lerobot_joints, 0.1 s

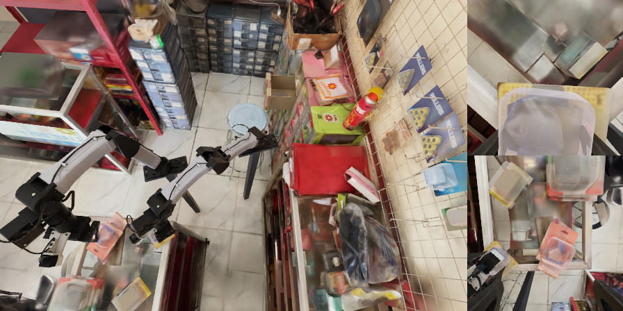R joints -46 100 110 -82 -8 -25, 274 -481 535, 31 -12 -94, -36 -93 0, 92. L joints -62 155 148 -61 0 6, 282 -296 312, 17 -31 -94, -92 -38 -4, 71. Camera 466 -26 1313, -39 11 -91, 28 96 0
{"right_j1.pos": -46.3, "right_j2.pos": 99.6, "right_j3.pos": 110.3, "right_j4.pos": -82.4, "right_j5.pos": -7.7, "right_j6.pos": -24.6, "right_grip.pos": 100, "left_j1.pos": -61.6, "left_j2.pos": 154.8, "left_j3.pos": 147.7, "left_j4.pos": -61.4, "left_j5.pos": 0.1, "left_j6.pos": 5.7, "left_grip.pos": 77}

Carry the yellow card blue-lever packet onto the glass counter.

{"right_j1.pos": -46.3, "right_j2.pos": 99.6, "right_j3.pos": 110.3, "right_j4.pos": -82.4, "right_j5.pos": -7.7, "right_j6.pos": -24.6, "right_grip.pos": 100, "left_j1.pos": -61.4, "left_j2.pos": 154.6, "left_j3.pos": 147.1, "left_j4.pos": -60.6, "left_j5.pos": 0.4, "left_j6.pos": 5.8, "left_grip.pos": 72}
